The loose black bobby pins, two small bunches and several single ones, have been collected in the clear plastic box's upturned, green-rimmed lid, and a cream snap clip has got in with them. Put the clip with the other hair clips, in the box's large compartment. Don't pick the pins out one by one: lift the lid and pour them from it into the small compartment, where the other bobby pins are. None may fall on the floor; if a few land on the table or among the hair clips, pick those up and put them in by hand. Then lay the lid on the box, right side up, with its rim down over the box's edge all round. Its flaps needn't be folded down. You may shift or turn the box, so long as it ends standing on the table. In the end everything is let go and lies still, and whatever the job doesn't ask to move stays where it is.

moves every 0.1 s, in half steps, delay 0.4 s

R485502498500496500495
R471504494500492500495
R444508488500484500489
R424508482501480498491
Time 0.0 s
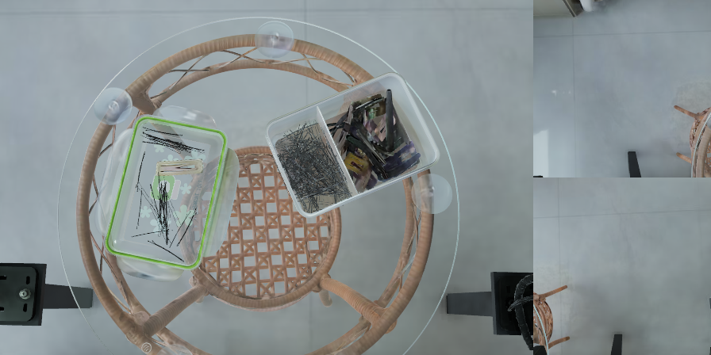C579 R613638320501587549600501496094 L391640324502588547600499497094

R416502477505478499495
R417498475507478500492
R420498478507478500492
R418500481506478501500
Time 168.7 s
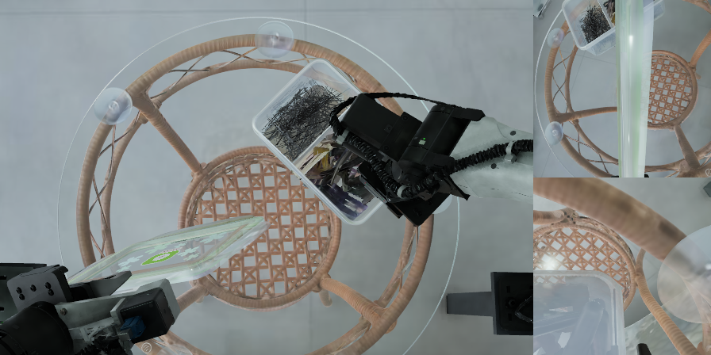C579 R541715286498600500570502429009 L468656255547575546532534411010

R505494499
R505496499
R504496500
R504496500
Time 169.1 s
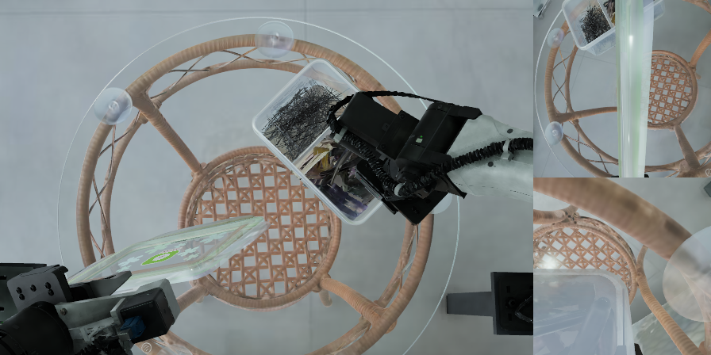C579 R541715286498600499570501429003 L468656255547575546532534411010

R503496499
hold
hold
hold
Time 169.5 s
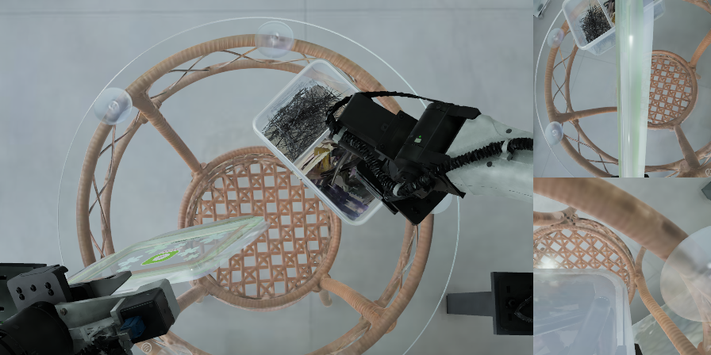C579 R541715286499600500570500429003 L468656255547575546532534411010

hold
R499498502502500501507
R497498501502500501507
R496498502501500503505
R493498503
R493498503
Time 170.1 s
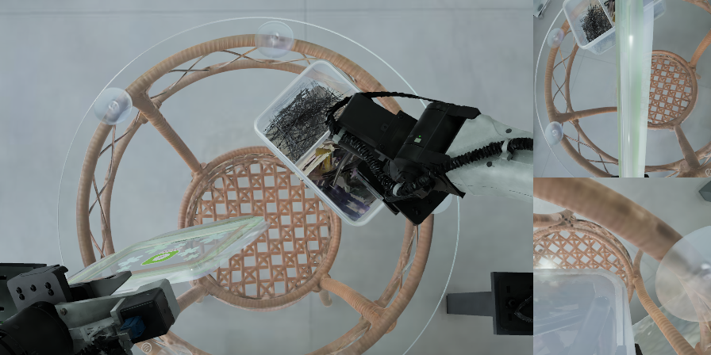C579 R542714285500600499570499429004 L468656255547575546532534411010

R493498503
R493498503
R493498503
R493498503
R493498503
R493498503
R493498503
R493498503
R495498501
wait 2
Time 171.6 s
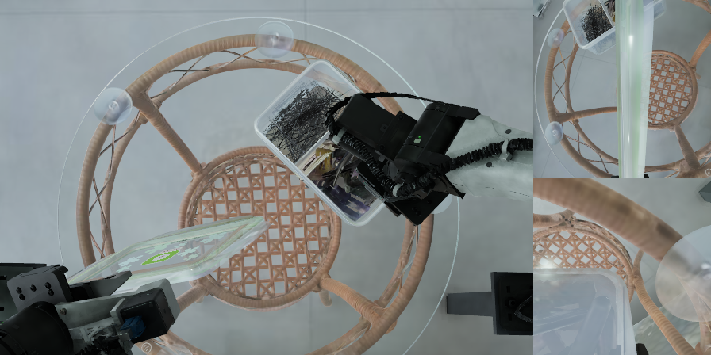C579 R542714286500600500570500429009 L468656255547575546532534411010

hold
R499502502
hold
R499504502
R497506501
R497506501
R499508502
R499510502
R499510502
R500510500
R500510500
R500510500
R500510500
R503510499
R504510498
R507510497
R508510495
R508508495
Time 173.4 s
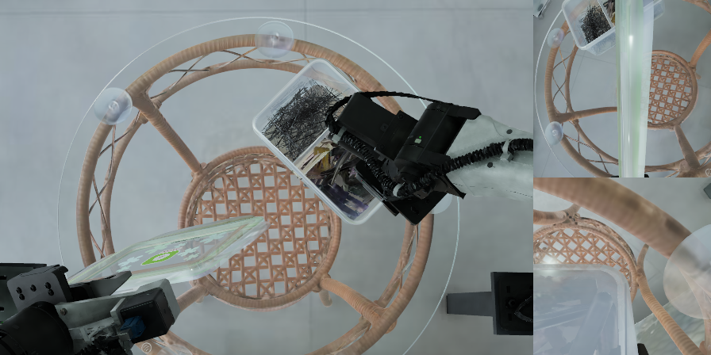C579 R541714286498600500570501429009 L468656255547575546532534411010

R508506495
R507504497
R507502497
R507502497
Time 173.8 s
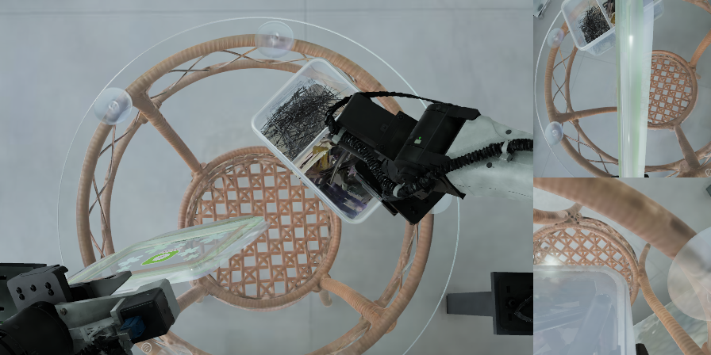C579 R541715286498600501570502429009 L468656255547575546532534411010

R507502497
R507502497
R507502497
R505502496
R505502496
R505502496
R507502497
R505502499
R507502497
R505502496
R505502496
R507502497
R505500499
R504500498
R505502496
R504502498
R505502499
R505500499
R504500498
R505500496
R505502496
R504500498
R504500498
R504500498
R504500498
R504500498
R503500499
R502500501
hold
hold
hold
hold
hold
hold
hold
hold
R500498500
hold
R500496500
hold
R500496500
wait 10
R504496498499500497507
R505498496499500497507
R504498498
hold
hold
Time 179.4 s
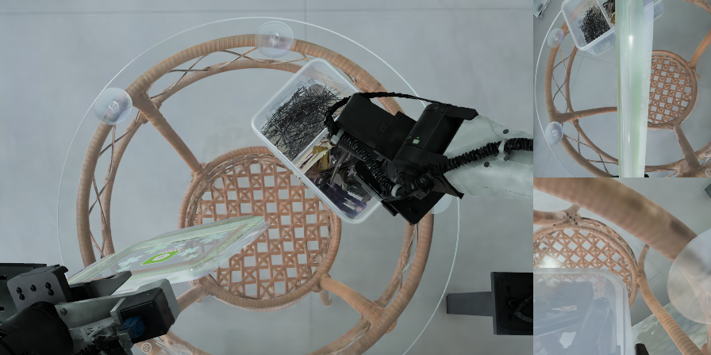C579 R541715286499600500570501429010 L468656255547575546532534411010

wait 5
R502496501
R502494501
R502492501
R503494502
R503494502
R501492503
R502494501
R502494501
R502494501
R502494501
R502492504
R502492504
R502492501
R502492501
R502492501
R502492501
R502492501
R502492501
R502492504
R502492504
R502490501
R502490501
R502490501
R502490501
R502490501
R502490501
R502490504
R502490501
R501490503
R502490501
R502490504
R502490501
R502490501
R502490501
R502490504
R501490503
R502490501
R502490501
R502490501
R501490503
R504486500
R507484500
R509478496499502497500
R514472492499502495500
R524458484497502493500
R527446479499502495500
R525428478
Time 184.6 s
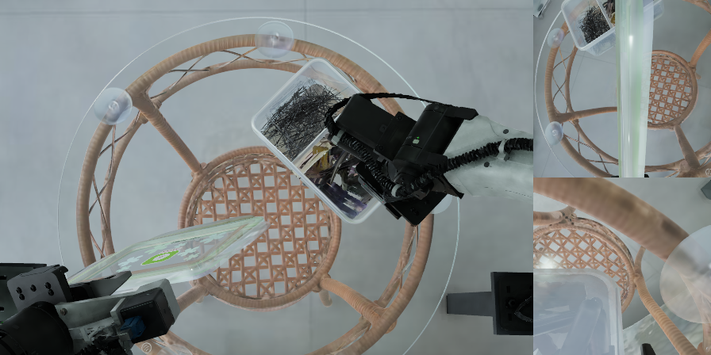C579 R541715285499600499570500429016 L468656255547575546532534411010

R522414476504502505500
R524408472506502506500
R529408468504504505500
R520414475506504509500
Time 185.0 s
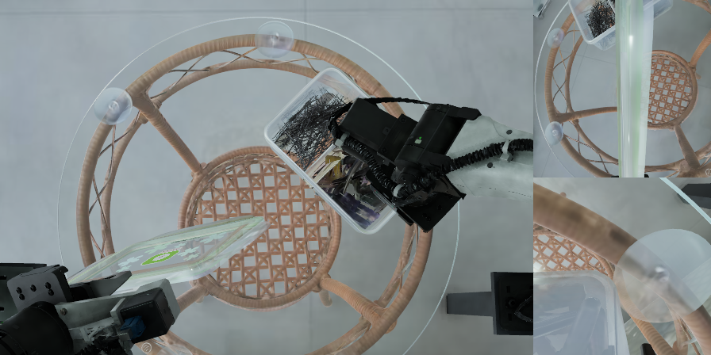C579 R547713282507600494570491429016 L468656255547575546532534411010

R510416480507504511500
R496428491509504512500
R487438499510504515500
R479452508511504516500
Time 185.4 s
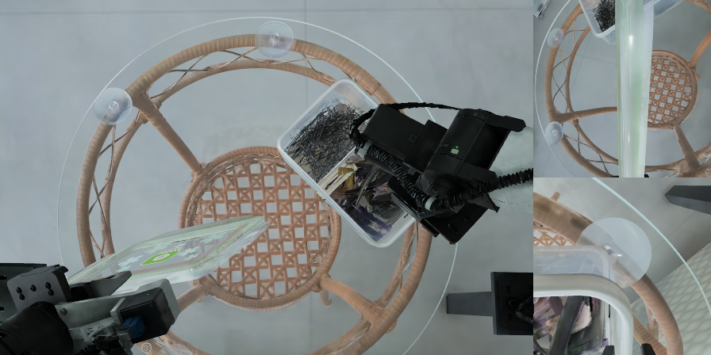C579 R552703277507600494571491430016 L468656255547575546532534411010

R475460511510504518500
R471462513510504518500
R470462515512504519500
R470464515512504519500
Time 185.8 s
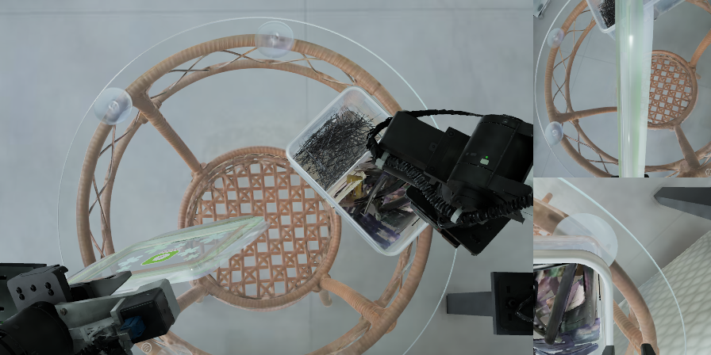C579 R555697274509599494571489430016 L468656255547575546532534411010

R470464515512504519500
R473470514510504518500
R482482510507502511500
R490494505
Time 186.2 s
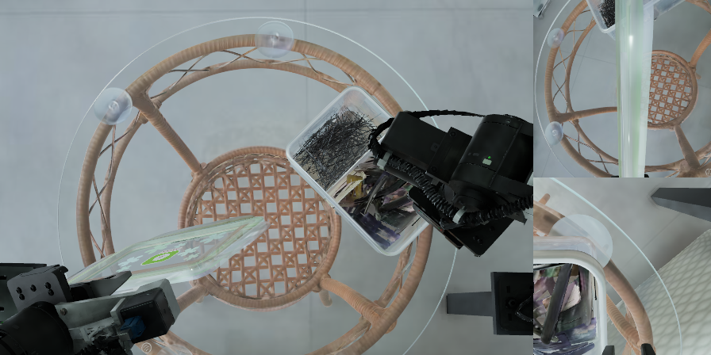C579 R555696274509599494571489430016 L468656255547575546532534411010

R493500503
R493500503
R493500503
R492500505
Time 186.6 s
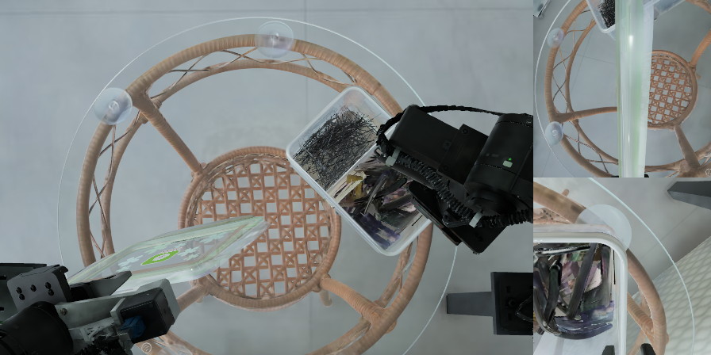C579 R553692275502600498570497429016 L468656255547575546532534411010

R494500506
R495500504
R496500502
hold
hold
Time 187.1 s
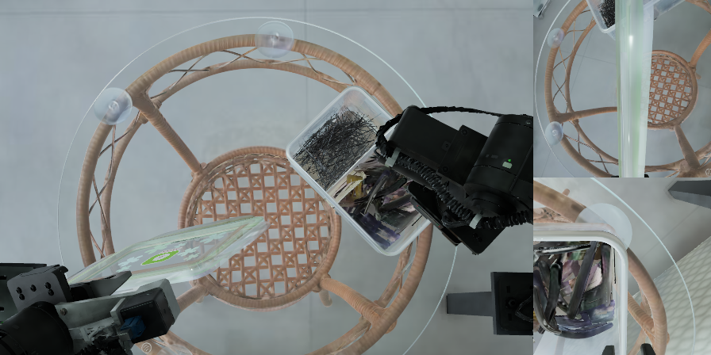C579 R552692275502600498570497429016 L468656255547575546532534411010

hold
hold
R487510513504498505500 L507496504507502500490
R476520525509496512500 L511492509513506498490
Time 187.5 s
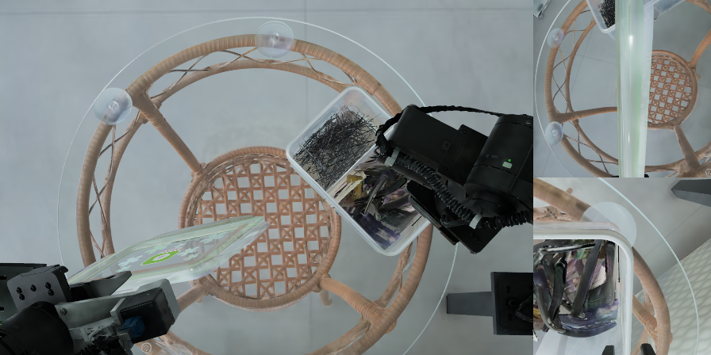C579 R552692275501600498570498429016 L468656255547575546532534411010

R485546526507498511500 L519492523523508500490
R501572522504500505500 L526492534532510501490
R523586505497498493500 L531500549540510503490
R531584495494498487500 L530510558545508506490
R518564497496496491490 L532512564547508507490
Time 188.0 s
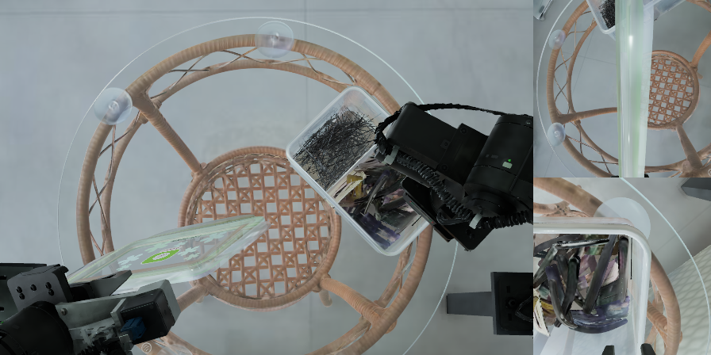C579 R549693277496600501570504429016 L468655255548575546530536412010

R511548502499498495490 L533510565548506506490
R510542503 L538504565549506504490
R510544503499498495505 L538502565549506504490
R515552498497498493505 L543496564548506501490
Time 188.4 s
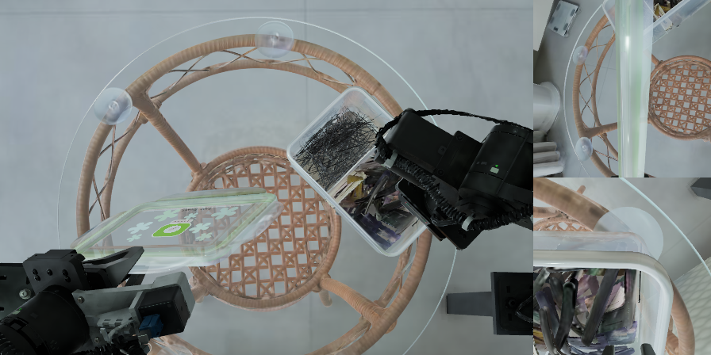C579 R550702278495600502570505429013 L471656262548568556525551418010

R518552497496498491505 L546494563548506498490
R525550494495498490500 L551494563549504497490
R528548491494498487500 L555496564550502495490
R525542494494496487500 L554500561548502494490
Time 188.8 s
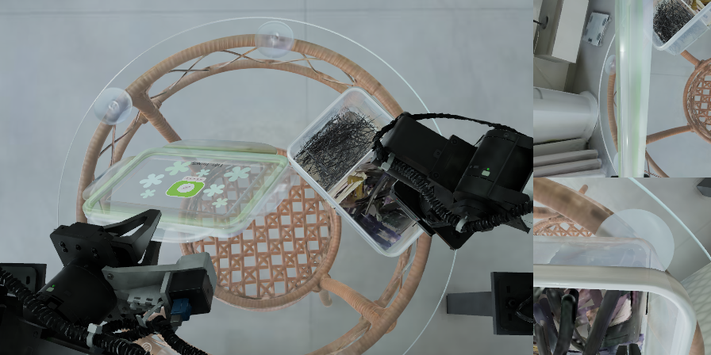C579 R549705278494600503570506429002 L474660272546557568519569430010

R523534497494496487500 L554506558545500495490
R517530503494496487500 L550504553543500495490
R508524510495496490500 L548500552541500494490
R498522520495496490500 L543496549537500492490
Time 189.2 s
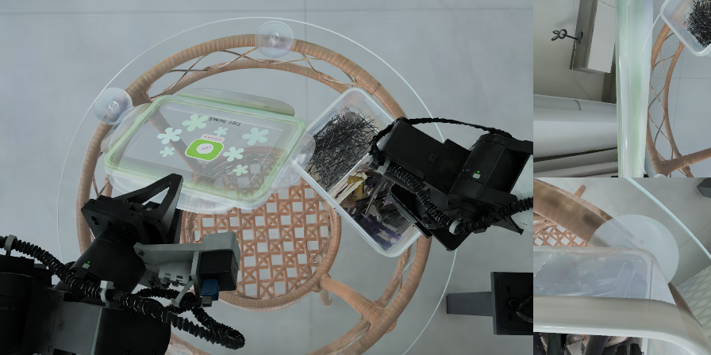C579 R549709278494600503570506429002 L479663282546543578514583446010

R489522531495498490500 L538494546537500492490
R483522536496498491500 L535492542536500491490
R481524535495498492500 L532492540536500491490
R486524531497496493500 L524502538529500494490
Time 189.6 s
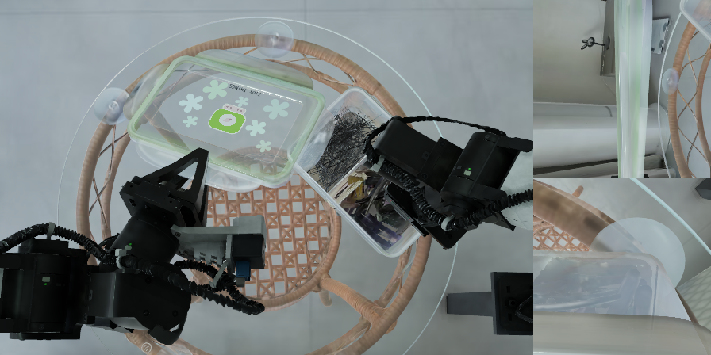C579 R548711279496600502570504429002 L485670290545530584508593464010

R488524528497496493500 L515508533524500496490
R494524522497498493500 L511508525518500497490
R500524516497498493500 L510500515513502494490
R503524514497498493500 L506502509508502495490
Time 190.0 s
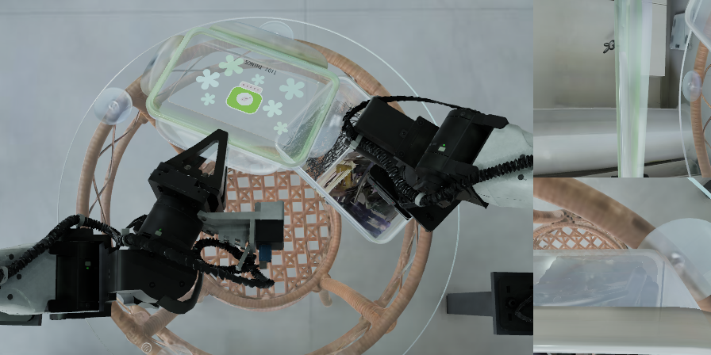C579 R543711284497600501570503429002 L489675297544518588502598479010

R504524512497498493500 L503504507503502495490
R504524512497498493500 L502512508502502497490
R505524510497498493500 L500518507501502498490
R505524510497498493500 L500520507500502500490
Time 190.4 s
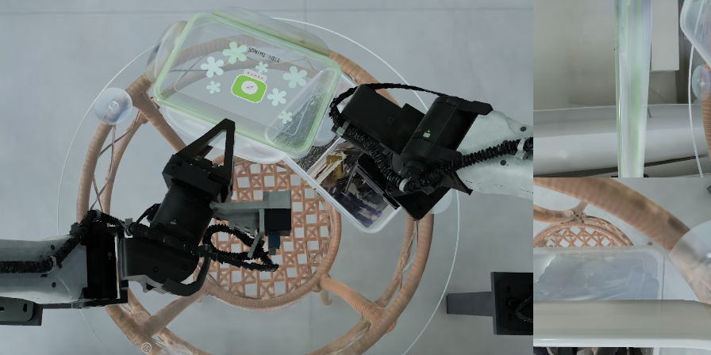C579 R540711287497600501570503429002 L491679301542513590498599487010

R505524510497498493500 L501518505
R507524511497498493500 L501518505501502498490
R508524510497498493500 L501516505
R509526508497498493500 L502512504
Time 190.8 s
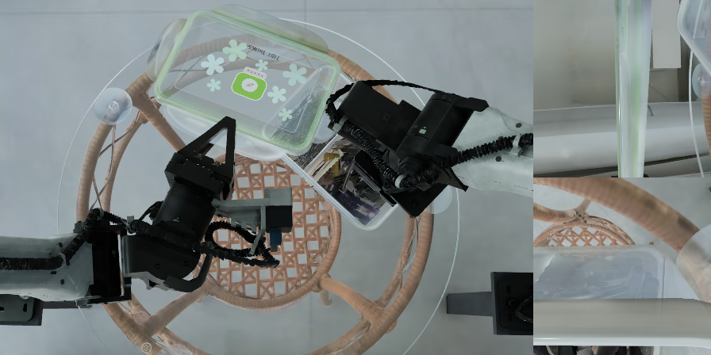C579 R540711288497600501570503429002 L491681302541512590496599488010

R510526506497498493500 L501504503
R510524506497498493500 L502500501501504494490
R510524506497498493500 L502500501500504496490
R511524504497498493500 L503500499500504496490
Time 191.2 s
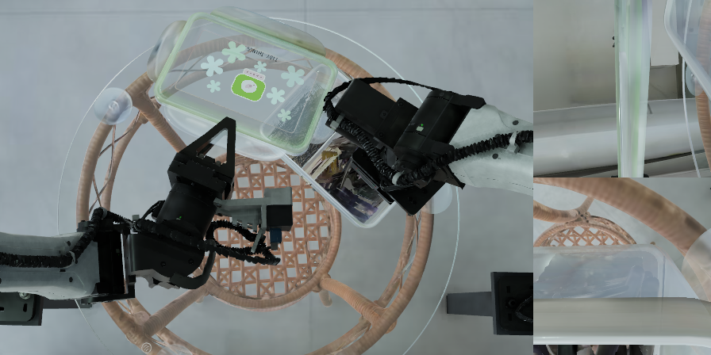C579 R539711289496600501570503429002 L490684303540513591493599488010

R512524503497500493500 L503502499499504495490
R512524503497500493500 L503502499499504495490
R512524503497500493500
R512524503497500493500 L504500500
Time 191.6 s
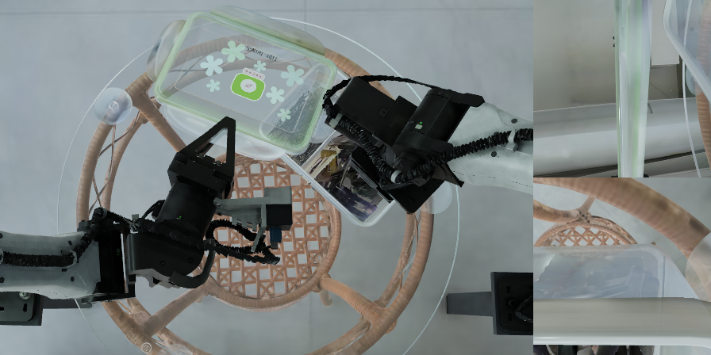C579 R539711289496600501571503429002 L490684303540513591493599489010

R512524503497500493500 L505498499
R512524503497500493500
R512524503497500493500
R512524503497500493500
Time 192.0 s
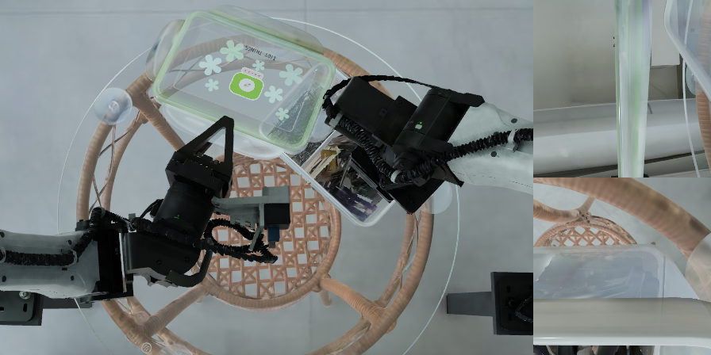C579 R539711289496600501571503429002 L490684303540512591495599489010

R512524503497500493500
R512524503497500493500
R518516497495498490500
R527510490490496485500
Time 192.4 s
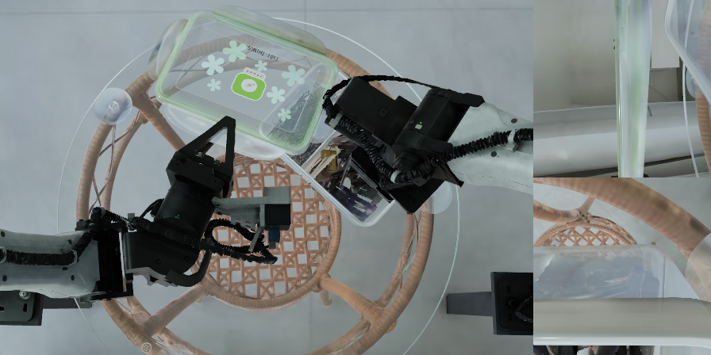C579 R539711289496600501571503429002 L490684303541512590495599489010

R528488489490494485500
R530468485490492482500
R532444486490494485506
R534428486492494486506
R542424481493496489517
R547422477494498491516
R549438473494498491515
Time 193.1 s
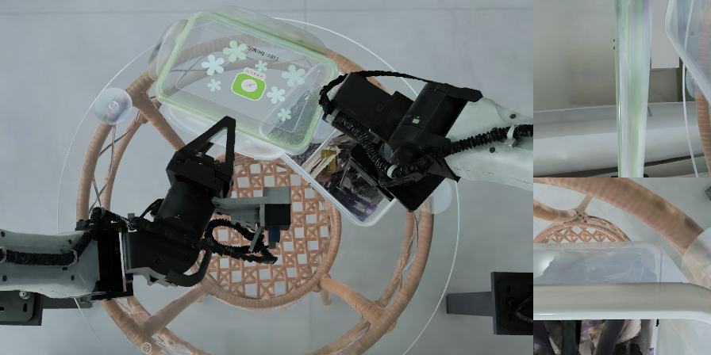C579 R539708289499600500572501431003 L490684303541512590495599488010

R547456472492498490507
R541476475492498490500
R532486482494498491500
R524488487494498494500
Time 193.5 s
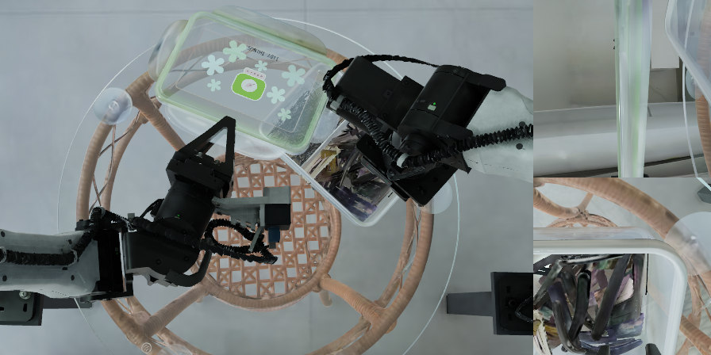C579 R540698289499600499573500431023 L490684303541512590496599488010

R522488487496498495500
R521488489496498495500
R521488489496500495500
R517490491
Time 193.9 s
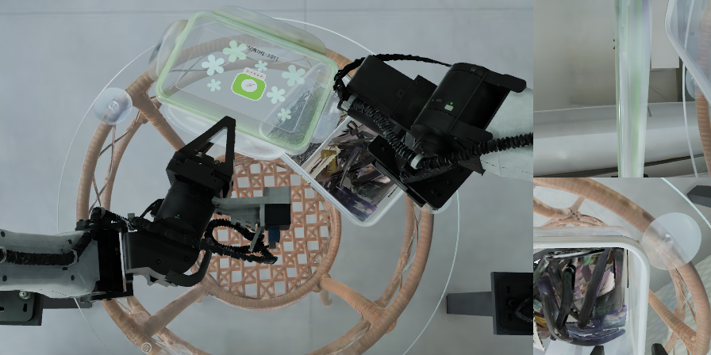C579 R543695287501600498573498432028 L490684303541512590496599488010

R511494493
R505498496
hold
hold
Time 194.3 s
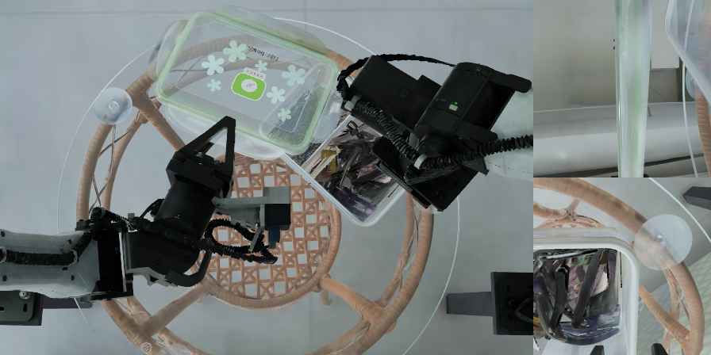C579 R544694286503600497573496432028 L490684303541512590496599488010

hold
hold
L506502501501498498490
L511504502
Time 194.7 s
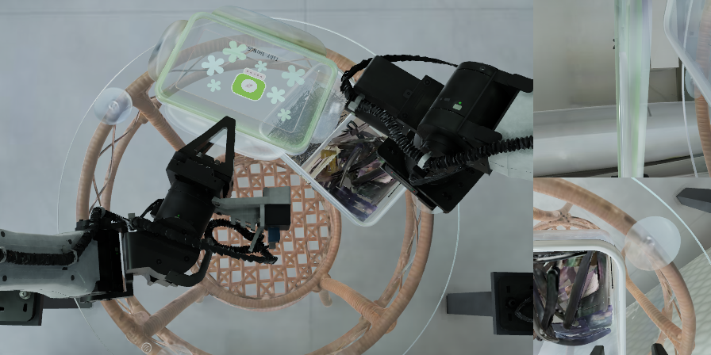C579 R546693285504600496573494432028 L490684303541513590495599488010

L528514503501496498490
L542524504500494500490
L552528506501492498490
L546526505502492497490
L536524503501492498490
L526520499502494497490
L520516498500494496490
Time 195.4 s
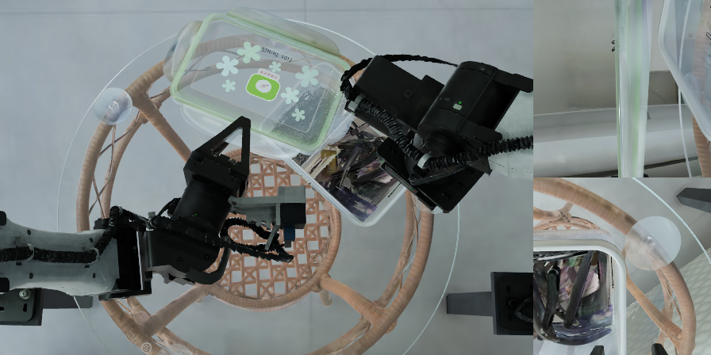C579 R546693285504600496573494432028 L496686304541513590495599488010

L514516499500494496490
L512514500500494496490
L504510500502494497490
L499514497
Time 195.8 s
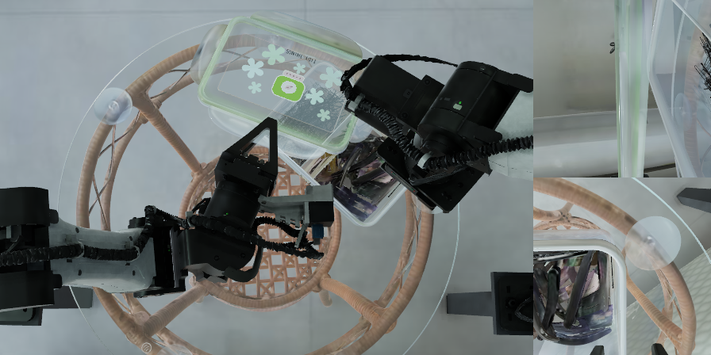C579 R546693285504600496573494432028 L503690304540513591495599488010

L497516498
L497518498503496499490
L497514498
L497504498502496497490
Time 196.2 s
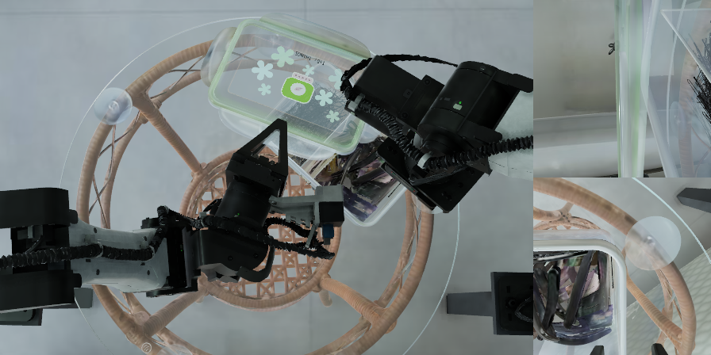C579 R546693285504600496573494432028 L506692304540513591496599488010

L498500499502496497490
L498498499502496497490
L497498498502496497490
hold
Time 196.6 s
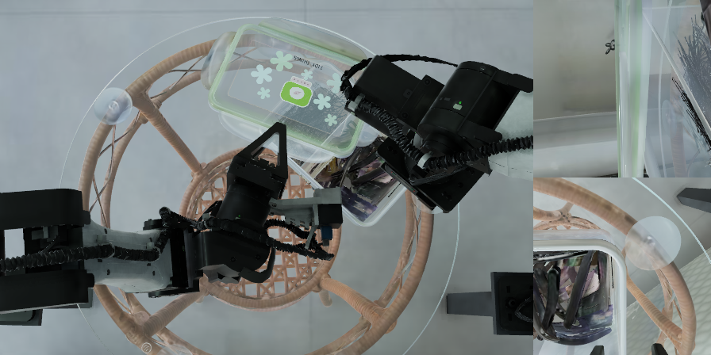C579 R546693285504600496573494432028 L505695304539514591494599488010

L497500498
hold
hold
hold
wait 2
